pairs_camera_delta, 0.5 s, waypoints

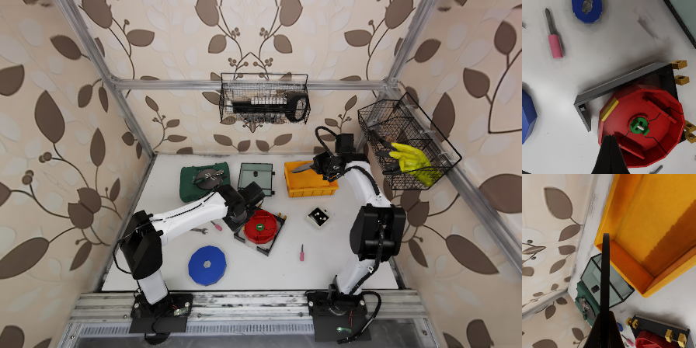R 217 -31 899, -41 2 91, 36 92 13, 6. L -78 181 831, -1 42 91, 75 -60 28, 0. Camera 885, 0 -63 -78

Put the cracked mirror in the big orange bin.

R: position x=+19 y=+13 z=+76 rotation rx=+2.3 ry=+4.4 rz=+3.7 grip=-6 | L: position x=+1 y=-1 z=+1 rotation rx=+0.1 ry=-0.8 rz=+0.3
